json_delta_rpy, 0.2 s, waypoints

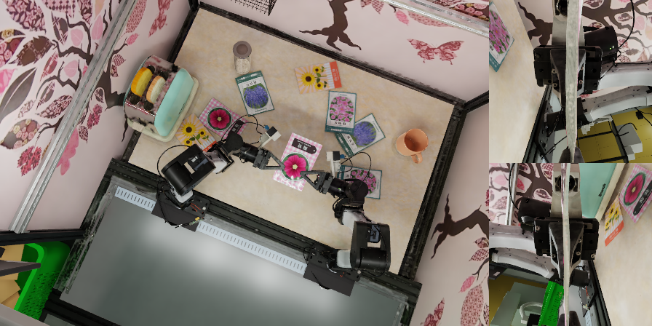R 235 -69 163, 1 100 -1, 28 -1 -96, 3. L 230 13 166, -2 -100 0, -28 1 96, 3. Camera 6 54 1421, 15 6 -99, 37 -93 0

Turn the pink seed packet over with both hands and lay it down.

{"right": {"position": {"x": -0.5, "y": 0.7, "z": 0.9}, "rotation": {"roll": 0.0, "pitch": -28.9, "yaw": 0.3}, "grip": 0.00}, "left": {"position": {"x": 4.9, "y": 0.2, "z": -1.7}, "rotation": {"roll": -0.5, "pitch": -28.8, "yaw": 1.1}, "grip": 0.00}}
